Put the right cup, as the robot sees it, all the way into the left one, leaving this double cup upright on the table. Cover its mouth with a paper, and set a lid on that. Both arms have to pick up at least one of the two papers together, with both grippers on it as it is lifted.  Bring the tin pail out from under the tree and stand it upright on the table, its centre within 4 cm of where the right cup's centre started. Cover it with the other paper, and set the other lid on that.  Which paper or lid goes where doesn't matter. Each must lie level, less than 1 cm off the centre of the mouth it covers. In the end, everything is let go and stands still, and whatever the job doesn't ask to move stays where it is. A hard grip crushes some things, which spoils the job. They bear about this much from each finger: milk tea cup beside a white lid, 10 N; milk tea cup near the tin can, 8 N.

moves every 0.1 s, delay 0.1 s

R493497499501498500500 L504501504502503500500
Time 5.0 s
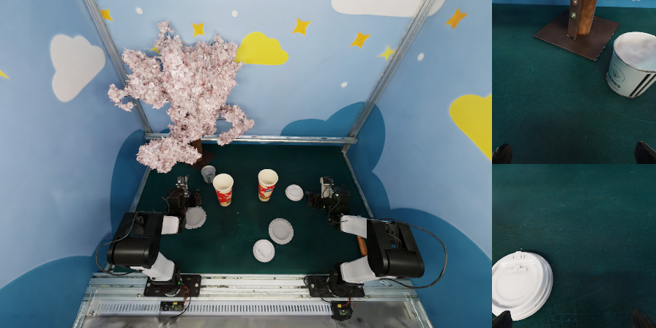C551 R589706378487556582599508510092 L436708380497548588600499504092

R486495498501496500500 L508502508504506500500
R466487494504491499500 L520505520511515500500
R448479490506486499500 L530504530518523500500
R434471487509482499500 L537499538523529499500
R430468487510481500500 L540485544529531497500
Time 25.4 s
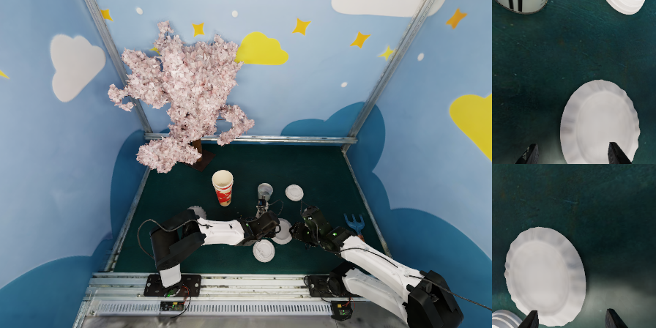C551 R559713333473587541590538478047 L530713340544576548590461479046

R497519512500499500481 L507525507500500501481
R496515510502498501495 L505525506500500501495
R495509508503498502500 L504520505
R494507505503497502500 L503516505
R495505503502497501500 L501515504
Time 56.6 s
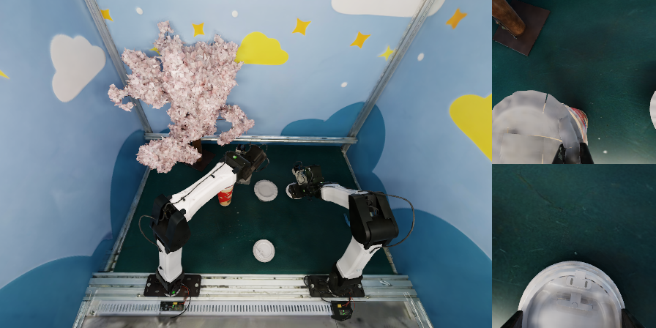C551 R568714389480582553594501535072 L490671377481580557597524500008

L491490498
L490484497
L489480498498501500492
L493482500
L498485500
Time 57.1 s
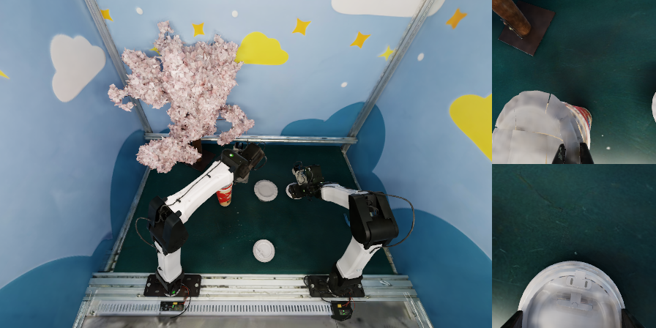C551 R568714389480582553594501535072 L488667376481580557597523500008

L504499499497502501492
L509508499497502501492
L512515500
L514520502499501501492
L513524503
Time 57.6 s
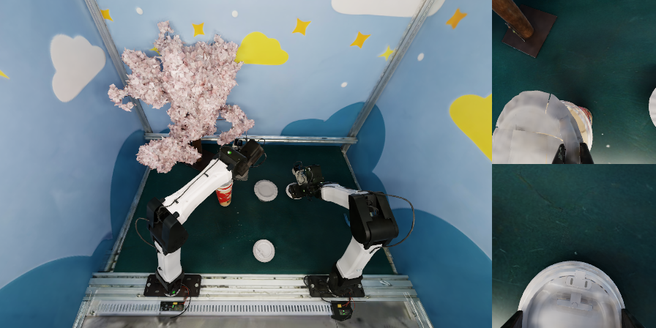C551 R568714389480582553594501535072 L488663376482580557597522500008

L510526505
L506521506
L504517507
L504514506
L503511506
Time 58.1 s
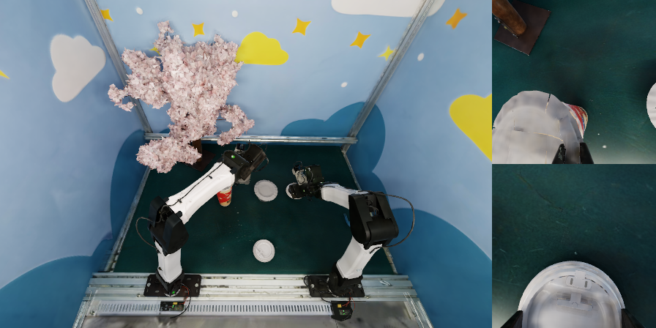C551 R568714389480582553594501535072 L490668375482580557597522499008

L503509505
L503509505
L502510504
L502510504
L502510504
L501509503
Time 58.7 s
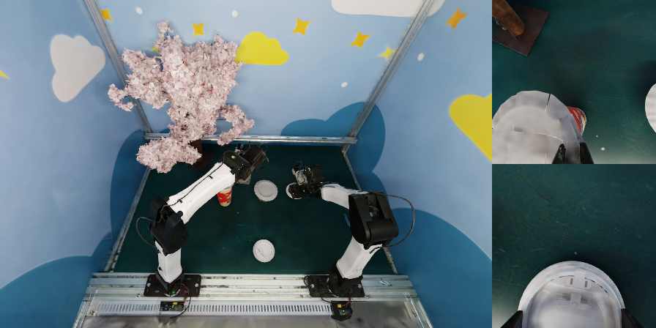C551 R568714389480582553594501535072 L490669376482580558598522499008

L500505502
hold
hold
hold
L499499500501500500540
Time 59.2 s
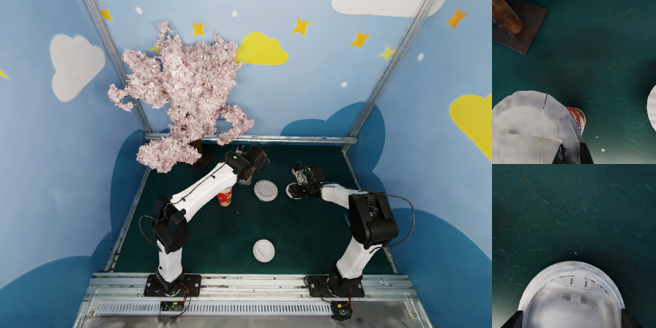C551 R568714389480582553594501535072 L491671377481580556597523499008

L500499500500500500540
L500499500500500500540
L500499500500500500540
L500499500500500500538
L500499500500500500518
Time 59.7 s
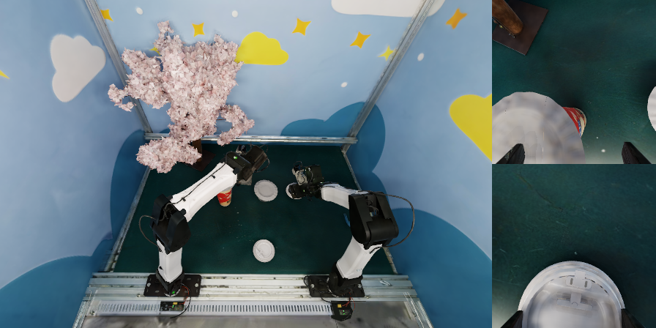C551 R568714389480582553594501535072 L491671377481580557597523499073

hold
hold
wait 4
L501495500
L502491500
L504483499
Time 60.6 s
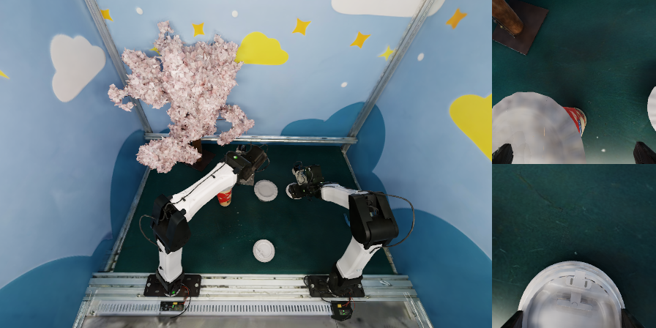C551 R568714389480582553594501535072 L491670377481580557597523499090

L505478498
L510481489
L513487479497501501500
R496493499 L519506461494500501500
R493486499 L524521448493500500500
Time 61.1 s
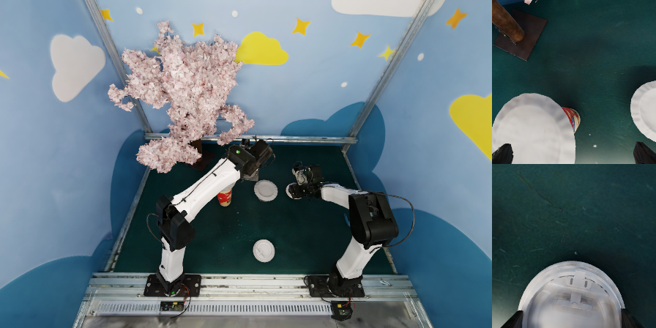C551 R568714389480582553594501535072 L495662376483579558598521500090

R483467498501499500500 L526538439492499498500
R473447499 L525546435491499496500
R460436500504500501500 L523543437493498491500
R453437497503501501500 L526540440495498486500
R445457491499503500500 L529542440495499484500
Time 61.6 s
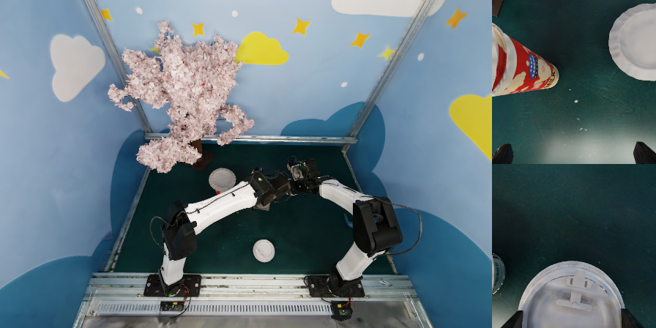C551 R557700388477581553592501539072 L506680351482585549597525493090

R442473488497505499500 L532545441494500483500
R445489488497507499500 L533547442492500483500
R451501492497508499500 L533547442491500483500
R469514497497509498500 L532543446492500483500
R483516502498508498500 L530542448492500485500
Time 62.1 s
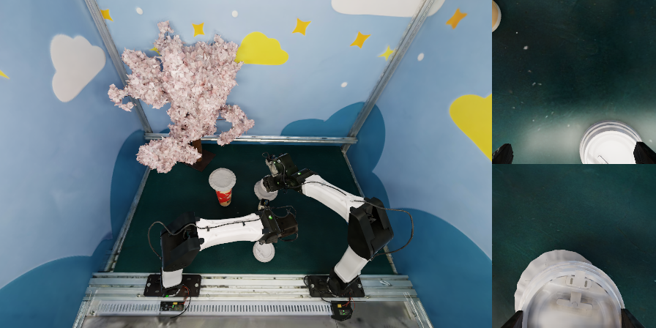C551 R531690382474582552591502542072 L516700328494590544599513488090

R495514506500507499500 L524532461493500488500
R499510508502506500500 L517525473493499491500
R500510509503505500500 L509517485494499494500
R500514508502504500500 L502512491495499497500
R501515507502503499500 L499509493496499499500
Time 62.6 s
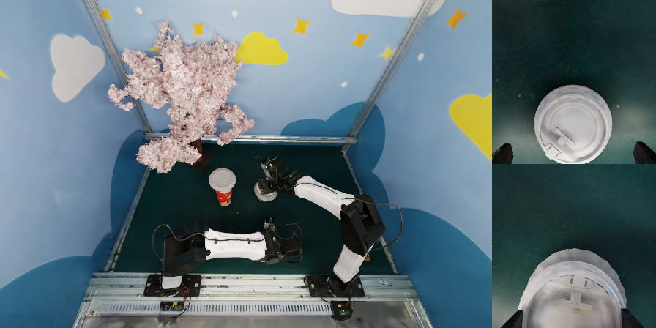C551 R528695382477583551593502537072 L524709316506592540599499487090

R500513506501503499500 L497508493496500501500
R500509506502503499500 L495508494496500501500
R500506506502502500500 L495508494496500502500
R500505505 L495507495497500502500
R500505505 L497504496
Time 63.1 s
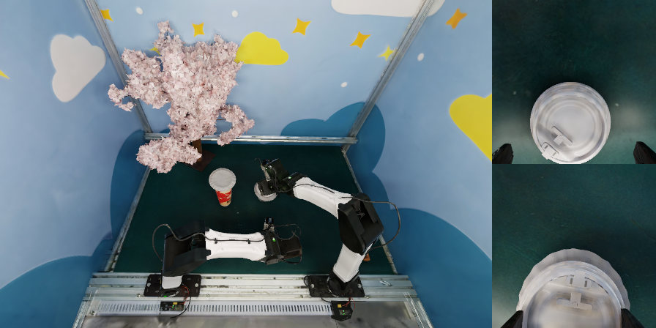C551 R528697382478583552593502537072 L524710315506592538599498488090

R500504505 L497503498
R500504505 L497502499
R501504504 L498501500
R501503503
R501502502
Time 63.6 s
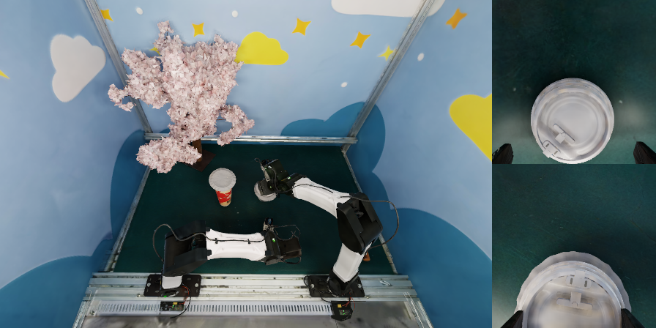C551 R528698383478582553593502536072 L524711315506593536599499488090

hold
hold
hold
hold
R500500499500500500520 L500502502
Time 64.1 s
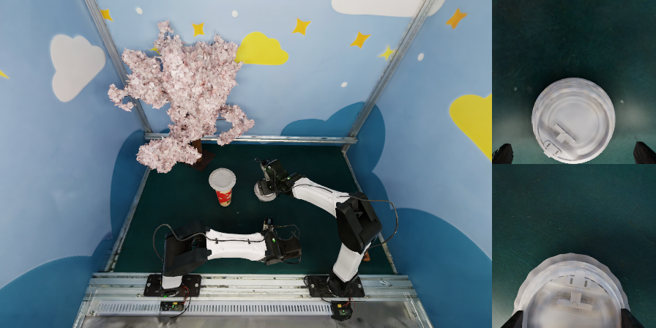C551 R528698384479582553593501536072 L524711315505593536599499488090

R500500499500500500520 L501505503
R500500499500500500513 L501512505
L502517508
R500495499 L503519509
R501491498 L505518508
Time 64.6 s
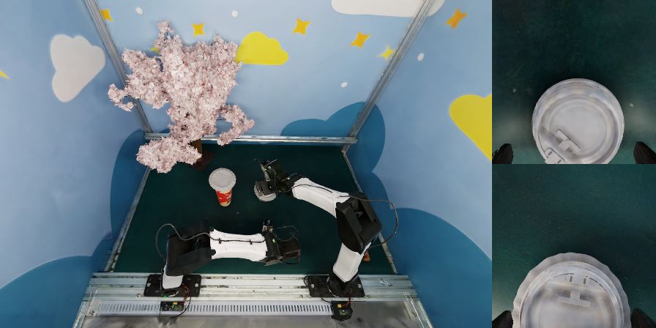C551 R528699383479582553594501535091 L523715315503593536599501488090

R502483494 L507513506501502497500
R503474491 L507509504501502497500
R506466483 L506505504501502497500
R507459477 L506502504501502497500
R506462478 L505500503
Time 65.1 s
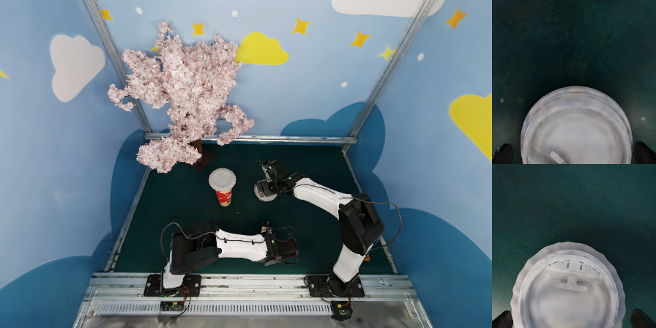C551 R530696381480583552594501535091 L523720316504593536599500489090

R507474478 L504500503
R507489484 L503499503
R505496488 L503499503
R503495493 L502499502
R502492495 L502499501
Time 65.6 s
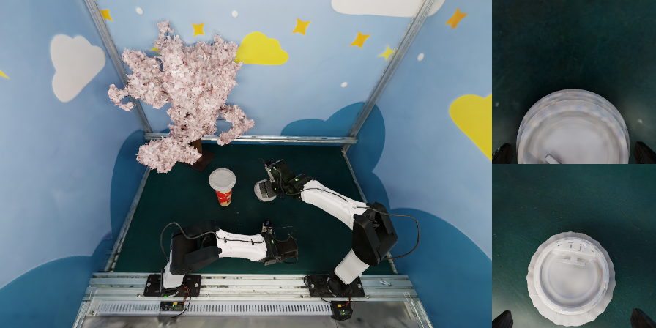C551 R531689376479582553594501535091 L524720317505593537599499488090

R501492495
R501491495
R501492496
R500494497
R500497499
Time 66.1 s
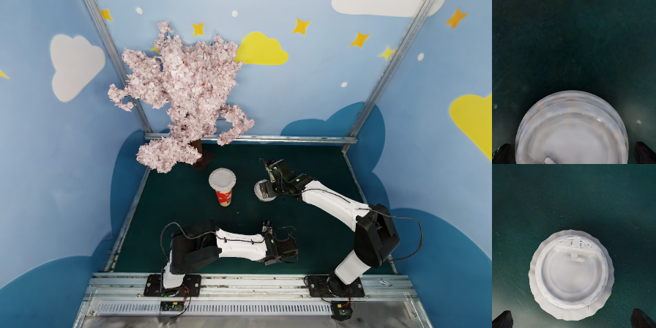C551 R532688375479582553594501535091 L524720317506593537599499487090

hold
hold
hold
hold
L500499500500500500475
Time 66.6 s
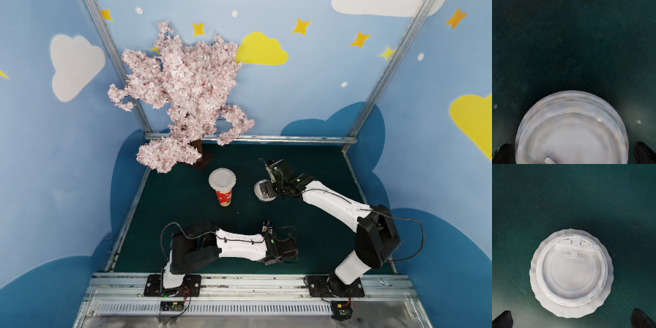C551 R532687374479582553594501535091 L524720317506593537599499487090

L500499500500500500475
L500500500499500500485
L498504499499499501495
L498504499499499501495
L498503499499500501495
L498503499499500501505
L499503499
L499503499
L498503499
L498498499
L498493499
L498488499
L498483499
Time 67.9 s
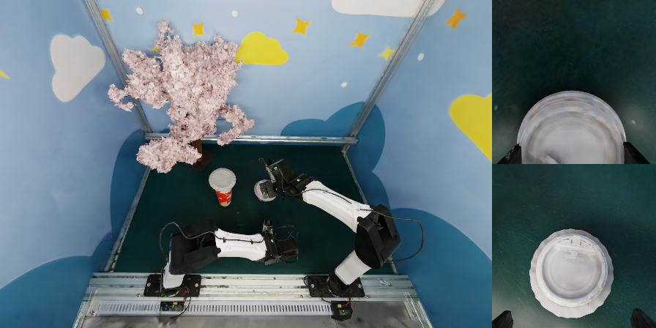C551 R532687374479582553594501535091 L524719317507592537599498487071

L499483500
L503484502
L505484503502500497500
L506484503502500497500
L506484504502500497500
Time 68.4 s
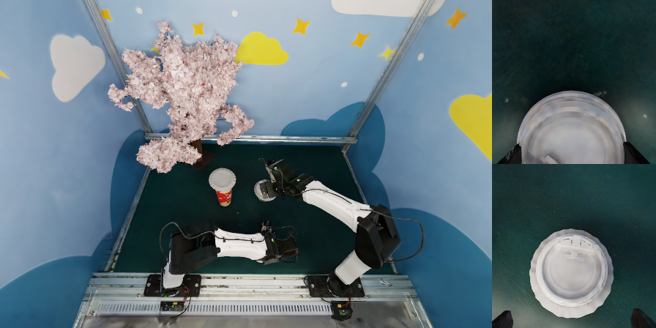C551 R532687374479582553594501535091 L522719316503594535599502487071

L507484504502500496500
L506486504502500496500
L505488503502500497500
L504490502502500497500
L503493502
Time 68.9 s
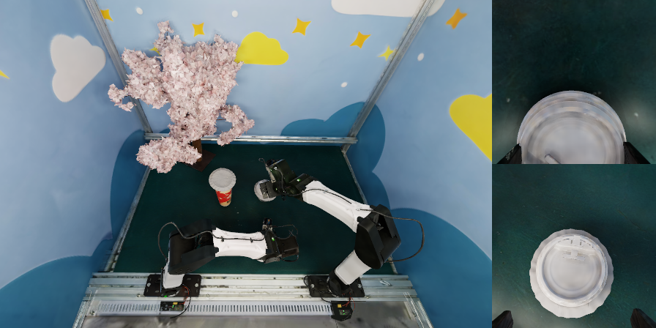C551 R532687374479582553594501535091 L523717317505594535599500487071

L501497502
hold
hold
hold
L495494503
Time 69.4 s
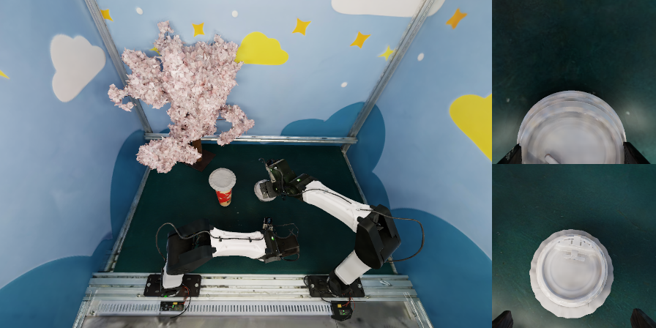C551 R532687374479582553594501535091 L524715317506593535599499487071

L489488505501499500500
L475470512501498500500
L461457517500497502500
L452448523500498504500
L450446525499500505500
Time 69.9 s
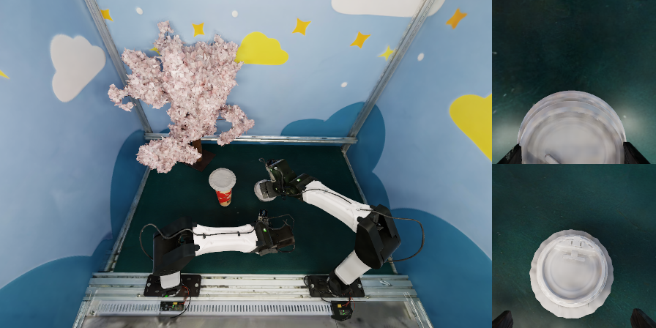C551 R532687374479582553594501535091 L518704322509592538599494491071

L455446529498504506500
L462444532498506506500
L467444534497509505500
L470446533495511505500
L469451535494512505500
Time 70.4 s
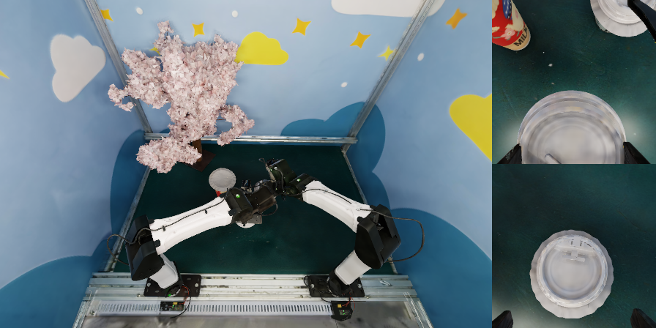C551 R532687375479582553594501535091 L503678339507591542600495493071

L470454536494513505500
L469470542493514506500
L469486547492515507500
L469502550491515506500
L473508551492515504500
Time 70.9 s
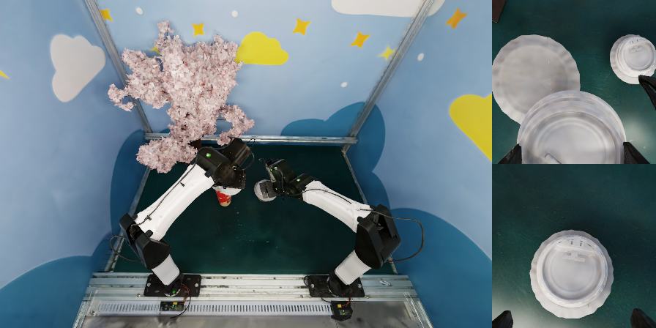C551 R532687375479582553594501535091 L487657361507590543599498489071

L484515539493515502500
L493519530495514500500
L504522515495511499500
L511522509497509498500
L513525506497507497500
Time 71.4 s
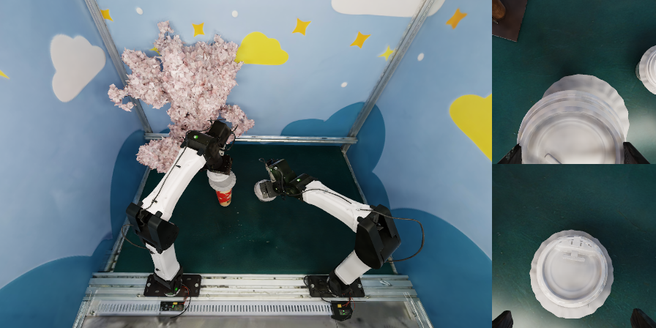C551 R532687375479582553594501535091 L476658374506592538598502480071

L512527505497505497500
L512519505499504496500
L511512506501503496500
L511506505501503496500
L510503504501503496500
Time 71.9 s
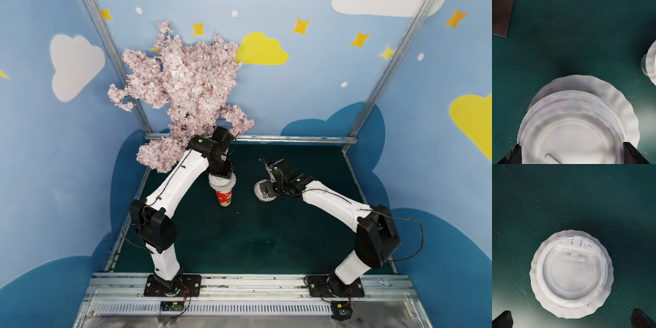C551 R532687375479582553594501535091 L477666375506594535597502477071

L509501503501502496500
L509502502501502496500
L509502502501502496500
L509502501500502496500
L507500501500502496500
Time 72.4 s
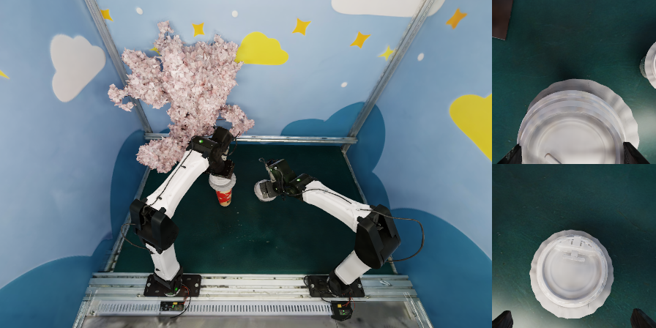C551 R532687375479582553594501535091 L478667375507593536597501477071

L506500501500502497500
L504500500
L502501500
hold
hold
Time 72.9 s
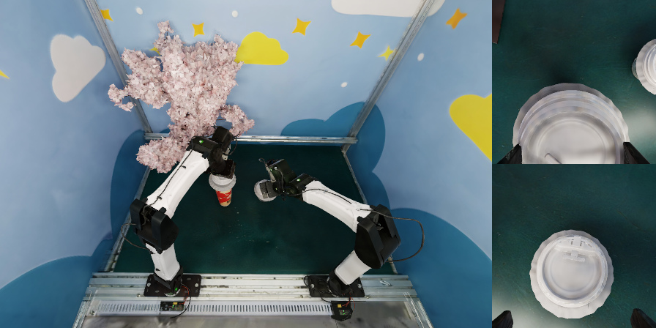C551 R532687375479582553594501535091 L480667376511593536597498475071

hold
hold
L499500499500500501520
L499500500500500501520
L499500500500499501513
hold
